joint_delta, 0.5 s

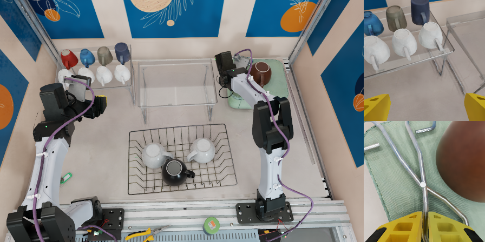R joints 14 122 99 -34 35 34, 530 -268 117, 56 -46 -69, -54 -83 11, 5. L joints 8 65 57 -24 20 11, 362 291 261, 83 -23 -51, -27 -96 1, 70. Camera -144 2 964, 49 -2 -87, -4 -100 0

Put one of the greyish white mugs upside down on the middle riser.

R502488517462494500515 L500500500500500500499
